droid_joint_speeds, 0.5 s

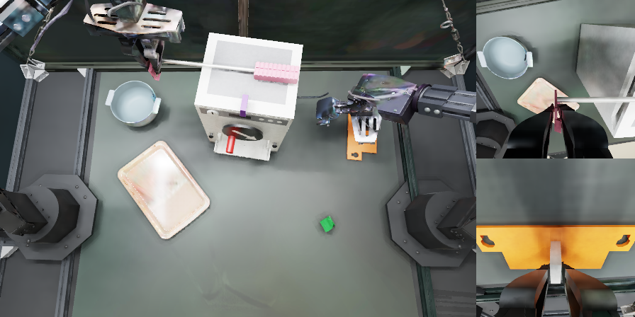R joints -46 6 33 -22 69 -26, 237 -328 26, -3 -42 -91, 100 -10 2, 11. L joints 47 11 -18 -8 103 -35, 269 167 248, -21 -4 -98, -14 -99 7, 2. Camera -5 0 703, 22 2 -98, 1 -100 -1

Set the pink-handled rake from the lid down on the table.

[-0.01, -0.01, 0.00, 0.01, 0.00, -0.02, 0.46, 0.00, 0.00, -0.04, 0.00, 0.03, -0.01, 1.00]
